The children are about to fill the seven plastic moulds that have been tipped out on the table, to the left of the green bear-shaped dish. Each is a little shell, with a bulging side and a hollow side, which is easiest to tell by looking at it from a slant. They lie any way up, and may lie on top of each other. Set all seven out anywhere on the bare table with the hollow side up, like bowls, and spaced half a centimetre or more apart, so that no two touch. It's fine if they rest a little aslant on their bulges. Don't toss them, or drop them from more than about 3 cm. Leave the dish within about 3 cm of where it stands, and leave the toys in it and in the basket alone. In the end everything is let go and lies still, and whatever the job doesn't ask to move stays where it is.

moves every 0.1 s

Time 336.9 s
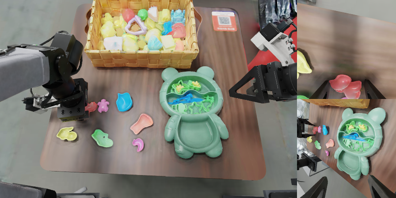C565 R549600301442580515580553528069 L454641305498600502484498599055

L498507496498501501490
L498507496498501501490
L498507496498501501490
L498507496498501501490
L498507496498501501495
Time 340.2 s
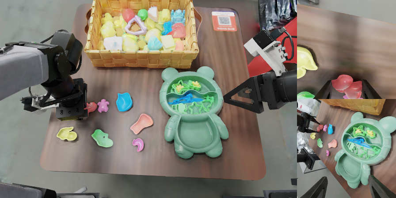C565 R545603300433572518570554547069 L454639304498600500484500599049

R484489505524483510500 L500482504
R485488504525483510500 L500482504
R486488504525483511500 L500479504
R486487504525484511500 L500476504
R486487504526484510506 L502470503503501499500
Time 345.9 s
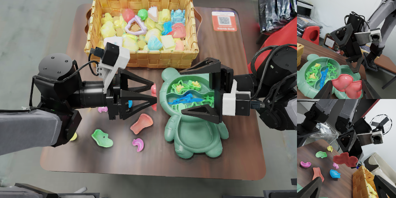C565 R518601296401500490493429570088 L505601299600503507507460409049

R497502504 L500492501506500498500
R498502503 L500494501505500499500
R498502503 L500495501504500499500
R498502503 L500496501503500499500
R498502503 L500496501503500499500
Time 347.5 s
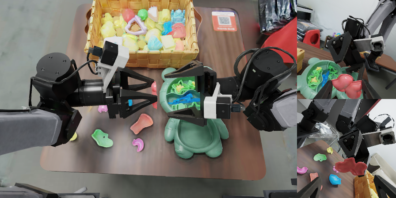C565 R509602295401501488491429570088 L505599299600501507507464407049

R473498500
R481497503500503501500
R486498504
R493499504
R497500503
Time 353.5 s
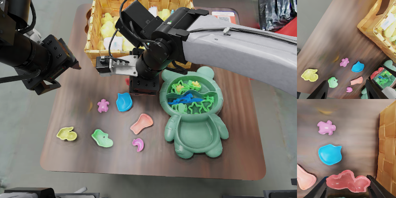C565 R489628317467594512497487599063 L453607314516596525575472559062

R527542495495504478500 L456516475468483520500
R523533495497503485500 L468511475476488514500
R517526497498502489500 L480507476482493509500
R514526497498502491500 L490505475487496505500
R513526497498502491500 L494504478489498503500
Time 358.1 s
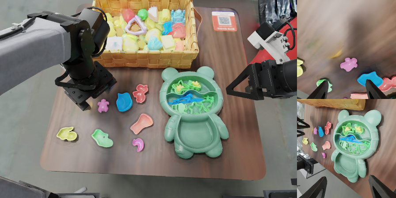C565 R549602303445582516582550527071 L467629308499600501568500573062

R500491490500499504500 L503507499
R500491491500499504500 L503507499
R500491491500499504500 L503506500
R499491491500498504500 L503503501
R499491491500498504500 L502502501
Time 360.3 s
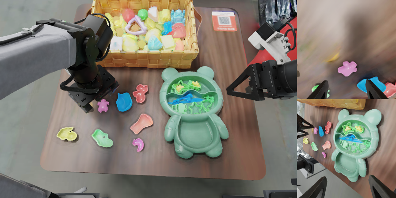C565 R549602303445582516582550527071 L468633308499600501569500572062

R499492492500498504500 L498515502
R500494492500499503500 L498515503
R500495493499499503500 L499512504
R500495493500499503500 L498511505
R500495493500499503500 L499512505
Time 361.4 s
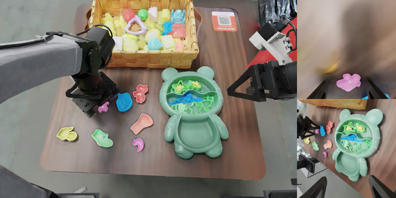C565 R549601302443581516581551527071 L468640308499600501569500572062

R500495495 L498506503
R500497496 L498506503
R500500498 L498506503
R500501498 L498506502
L498506502
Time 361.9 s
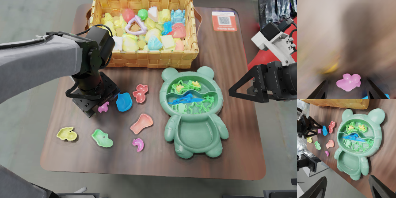C565 R549600301442580516580553528071 L468640308499600501569500572062

L497506502
L497506502
L497506501
L498506501
L497506501501500499495
L497507501501500499495
L497507501500500500494
L497506500500501500494
L497506499500501500494
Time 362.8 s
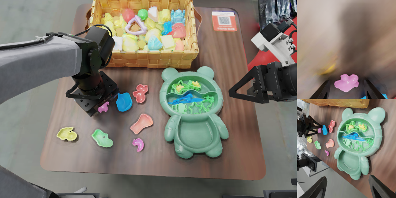C565 R549600301442580515580553528071 L469641308500600502569498572055

L497506499499501500494
L496506498499500501494
L495506498499500501494
L495506498499500501494
L495506498499500501494
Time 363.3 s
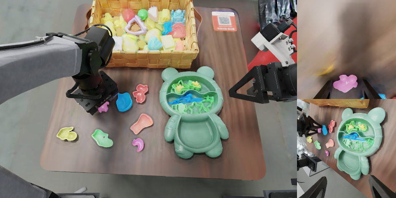C565 R549600301442580515580553528071 L469641309500600503569497572049

L496506497498501501494
L496506497498501501494
L495506497498500501494
L495506497498500501494
L495506497498500501494
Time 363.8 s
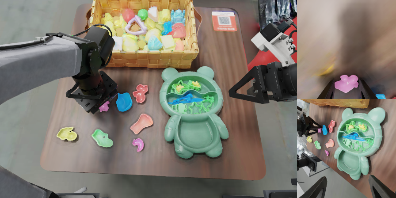C565 R549600301442580515580553528071 L469641309500600503569497572041

L496506497498501501494
L496506497498500501494
L496506497498500501494
L495506497498500501495
L495506497498500501495
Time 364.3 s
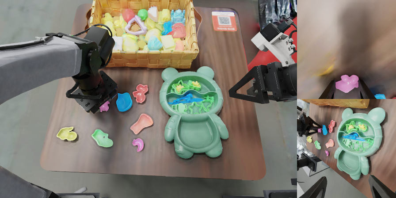C565 R549600301442580515580553528071 L469641309500600504569497572038

L495506497498500501507
L496507497
L496508497
L496509497
L500500500500500500500
hold
L500499500
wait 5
R496500502500500501500 L500497500
R493500503500501503500 L500494500
R489501504500502505500 L500491500
R485501506501503507500 L500489500
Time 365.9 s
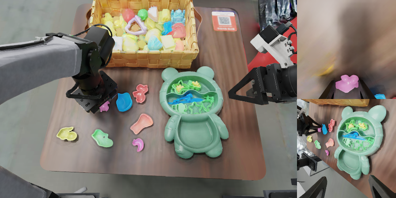C565 R549601300441580514580554526071 L469641309500600504569497572038

R482498510502504510500 L500487500
R478496512503504512500 L500486500
R476493514504504514500 L500484500
R474492514505504515500 L500483500
R474491515505504516500 L500482501
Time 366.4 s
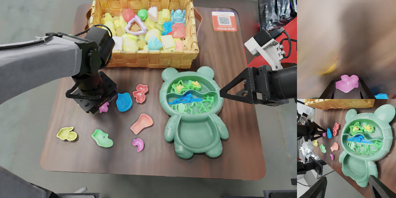C565 R544604302434573516575563522071 L468640308500600502569499572038

R473490515505503517500 L501481503
R473488516504503519500 L501479504
R473488516504502519500 L501478504
R473489515503501519500 L501472504
R474489515503501519500 L501467504
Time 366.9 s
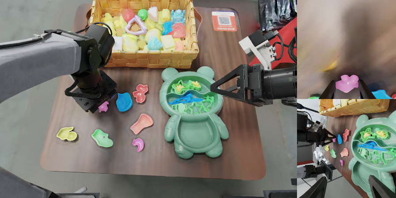C565 R538603305423560520564575520071 L469638308499600501569499572038

R474491515502500518500 L503460504504503496500
R474492514501499518500 L504456502505505493500
R474492514501498518500 L507457500509512486500
R475492513501497518500 L511459500513518479500
R475491511502497518500 L515463500518525474500
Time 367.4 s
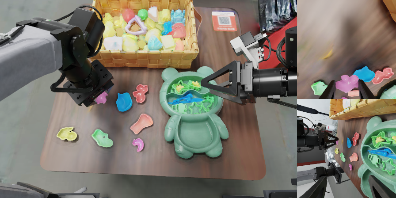C565 R533604308414547518550585517071 L470626309510599511574485565038

R476490511502496518500 L518469500523530471500
R476489510502495518495 L524472504529535470500
R476489510501495517495 L528470510534538470500
R476489509501494517500 L530468513540539471500
R476489508501493516500 L530465515544540472500
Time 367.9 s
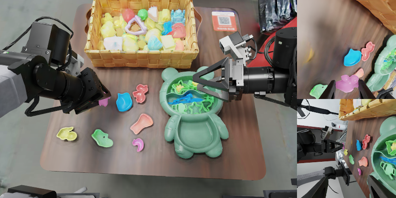C565 R527604311406532514534593515067 L474622306546585526580448530038

R477490506501493516500 L530464515547539475500
R477490505501492515500 L529461515551539476500
R477489505501492515500 L529459515554538478500
R478489505501492514500 L527458514556537480500
R478488505502492513500 L527456513559536482500
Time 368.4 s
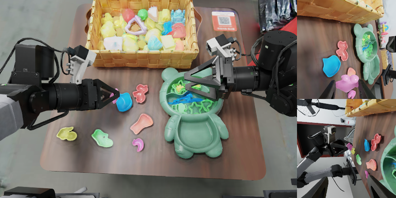C565 R521606312402520505520597512067 L481619307575557535566430472038

R478485506503492513500 L526456511560535483500
R477483507504492512500 L524459509560534485500
R476483508504492512500 L523461507561533486500
R477485506504493511500 L522460505561531487500
R477487505503493510500 L521460502561530488500
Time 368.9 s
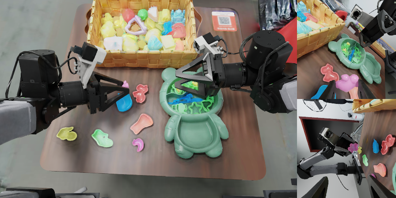C565 R515605313401510497510599511067 L488615310592526530539452421038

R478489504503493509500 L520461500558527489500
R477489504503494508500 L520463498555526491500
R477490504503495507500 L519467494549523493500
R477492503503496506500 L518469494545520494500
R478494503503498505500 L517472496536516495500
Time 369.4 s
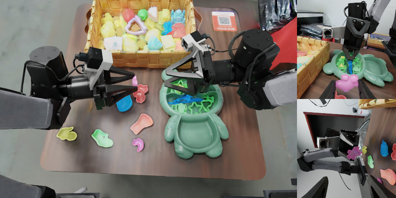C565 R509604313401505491504599511067 L494611310598508516517491402038

R480495503503499504500 L517475498529512496500
R481496504503500503500 L512476500523509496500
R482496506503501503500 L507479501518507497500
R483497507503502503500 L503482501514505498500
R484499507502502502500 L502483501512505498500
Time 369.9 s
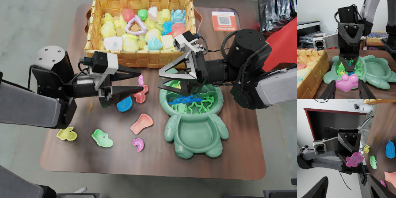C565 R505603312401503487502599512067 L498609310599505512512504401037

R487499507502503502500 L502484500511505498500
R489498509502503502500 L502484500511505498500
R490499509502504502500 L502485500510505498500
R490499509502504502500 L502485500510505498500
R490499509502504502500 L502486500510505498500
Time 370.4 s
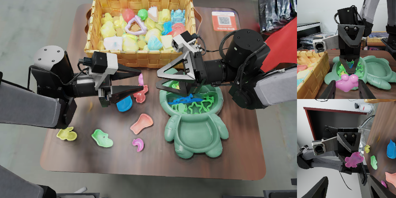C565 R505603311401503487502599512067 L498608310599504512511506401037

R490499509502504502500 L502486500509505499500
R491500509502504502500 L502487500508505499500
R493499508501503502500 L502487500508505499500
R494498508502503502500 L502487499508505499500
R494498507502503502500 L502488499507505499500
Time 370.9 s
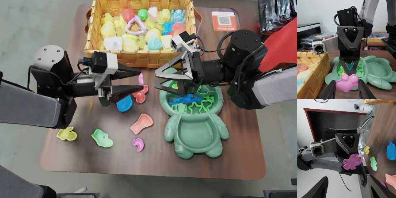C565 R504603312401503488502599511067 L498608310599504512511507401037

R494498507502503502500 L502488499507505499500
R495498507502502502500 L502487499507505499500
R495498506502502502500 L502488499507505499500
R494498506502502502500 L502488499507505499500
R495498506502502502500 L502487499507505499500
R495498506502502502500 L501487499507505499500
R495498506502502502500 L502487499507505499500
R495498506502502502500 L502487500508505499500
R495498506502502502500 L502487500508505498500
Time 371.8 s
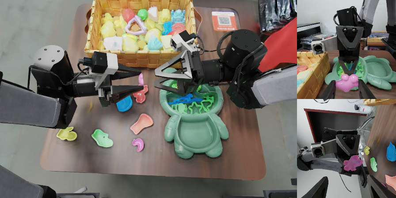C565 R503603313401503488502599512067 L498608310599504512511507401037

R495498505 L502487499508505498500
R497498503 L501487499508505499500
R498498501 L502487499507505499500
L502488499507505499500
L502488499507505499500
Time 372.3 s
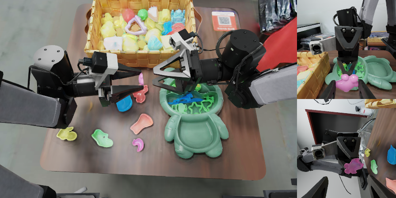C565 R503603314401502489501599513067 L498608310599504512511507401037

L501487499507505499500
R493502500500500501500 L501487499507505499500
R487504500499499501500 L502487499507505499500
R482505500499498502500 L502487499507505499500
R481504500498498502500 L502487499507505499500
R484501500 L501487499507505499500
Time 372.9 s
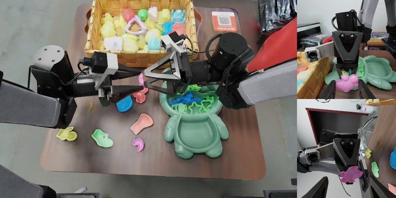C565 R498605313401501487499599512067 L498608310599504512511507401037

R488499500 L501487499507505498500
R494498501 L502487499508505498500
R497499502 L502487499508505499500
R500501502 L501487499507505499500
R500501502 L501488499507505499500
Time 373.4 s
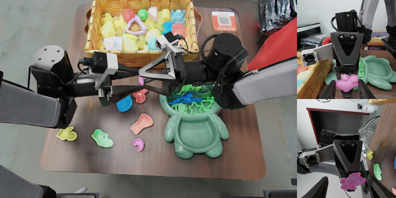C565 R495604313401499487498599512067 L498608310599504512511507401037

R500501501500501500495 L501487499507505499500
R500501501500501500495 L502487499507505499500
R500501501500501500494 L502487499507505499500
R500501501500501500494 L501487499507504499500
R500502501500500500494 L501487500507504499500
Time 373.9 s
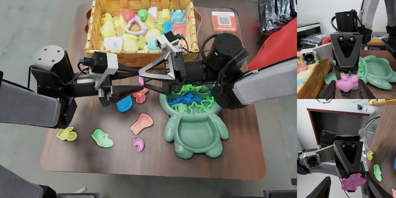C565 R494604313401499488498599512057 L498608310599504512511507401037

R500502500500500500494 L501487499507504499500
R500501500500500500494 L501487499507505499500
R500500500500500500494 L502487499507505499500
R500499500500500500494 L502487499507505499500
R500499499500500500494 L501487499507504499500
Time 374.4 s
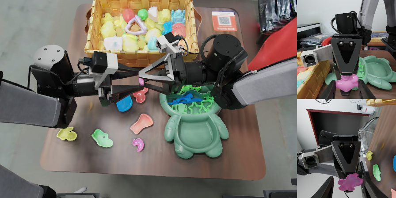C565 R494605313401500488498599511047 L498608310599504511511507401037

R500498499500500500494 L501488499507504499500
R500498499500500500494 L501488499507504499500
R500497499501500500494 L501488499507504499500
R500496499501499501494 L501488499507504499500
R501496499501499501494 L501488499507504499500
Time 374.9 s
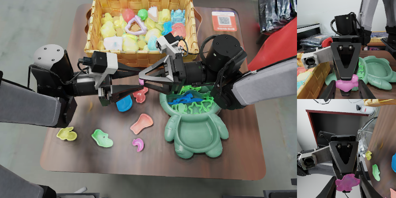C565 R494606314401500488499599510038 L498608310599504511510508401037

R500495499501499501494 L501489499506504499500
R500495499501499501495 L501489499506504499500
R500495499501499501495 L501489499506504499500
R500495499501499501507 L501489499506503499500
R500495499 L501489499506503499500
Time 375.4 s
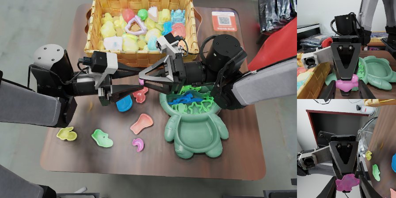C565 R494605314401500488499599510038 L498607310599503511510508401037

R500496498 L501490499506503499500
R500496498 L501490499506503499500
R500496498 L501490499506503499500
R501496499 L501490499506503499500
R500496499 L501490499506503499500
R500497499 L501491499505503499500
R500497498 L501492499505503499500
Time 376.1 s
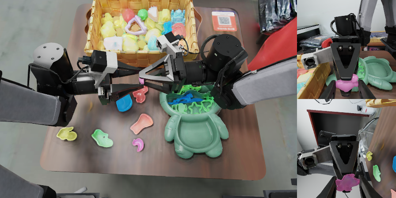C565 R495605314401499489498599511038 L498607311599503510509509401037

R500499498 L501493499504502499500
R500500498 L501494498504502499500
R500500498 L501494498504502499500
R500500498 L501494498503502499500
R500500498 L501495498503502499500
